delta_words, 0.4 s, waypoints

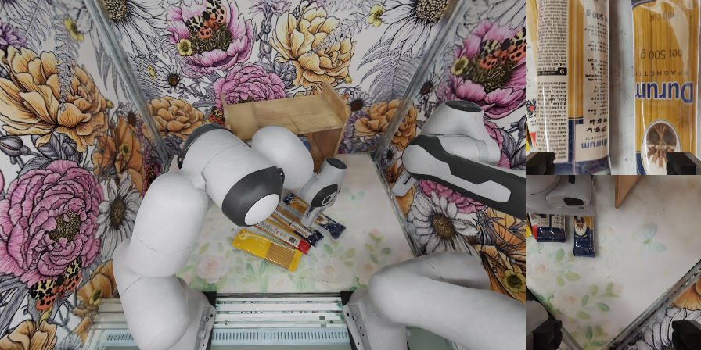R 449 562 444, 0 100 0, 67 0 74, 78. L 213 801 452, -9 98 -15, 65 17 74, 77. Camera 881, 0 76 65, 100 0 0

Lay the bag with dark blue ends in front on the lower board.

R tipaway 0 close 1 L left 36 up 9 near 1 tipleft 2 open 1
